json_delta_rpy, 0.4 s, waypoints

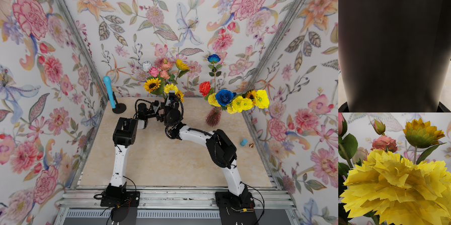R 487 46 318, 96 -1 27, 1 -100 -8, 3. L 529 61 112, 26 -96 -1, -96 -26 1, 86. Camera -117 55 881, 63 -1 -77, 0 -100 1

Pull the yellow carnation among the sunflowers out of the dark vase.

{"right": {"position": {"x": -29.2, "y": -35.6, "z": 185.4}, "rotation": {"roll": 3.0, "pitch": 0.9, "yaw": -0.6}, "grip": 0.00}, "left": {"position": {"x": 0.1, "y": -0.1, "z": 0.1}, "rotation": {"roll": 0.0, "pitch": 0.1, "yaw": 0.0}, "grip": 0.86}}
